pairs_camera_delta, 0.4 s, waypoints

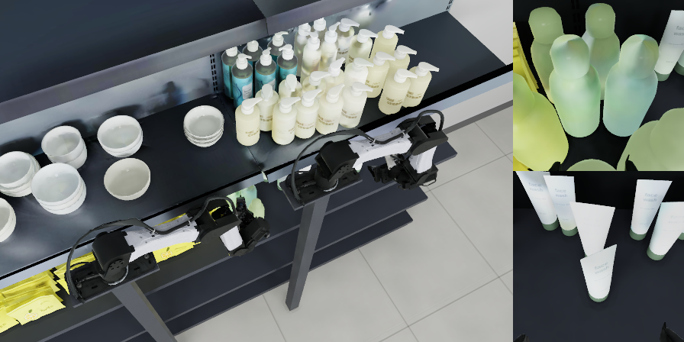R 470 -28 1717, -39 -36 85, 89 -38 25, 79. L -56 152 1654, -11 -53 84, 99 -12 5, 37. Camera 1116, 0 -54 -84

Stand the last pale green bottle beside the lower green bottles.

R: position x=+0 y=+0 z=+0 grip=+1 | L: position x=-12 y=+1 z=+2 rotation rx=+0.9 ry=-2.6 rz=+0.1 grip=-37
